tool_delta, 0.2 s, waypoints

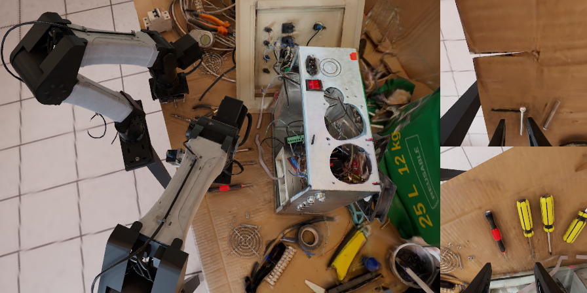R -2 712 210, 3 100 7, 12 -7 99, 48. L -145 800 455, -4 100 7, 97 3 23, 25. Camera 817, 0 94 35, 100 0 0

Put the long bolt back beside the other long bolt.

R500500500500500500501 L501506507497501500501
